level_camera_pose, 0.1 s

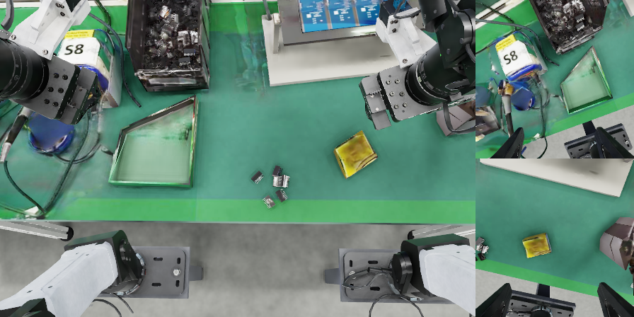R 199 540 235, -2 99 16, 96 -3 29, 89. L -250 471 240, 6 95 32, 90 9 -43, 76. Camera 712, -6 96 28, 100 6 0
R550635309498599516596497529089 L437618310506595532590509457076

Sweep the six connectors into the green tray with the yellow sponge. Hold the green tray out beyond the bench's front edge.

R547642308500600510595497532089 L440620308509595531583510446071
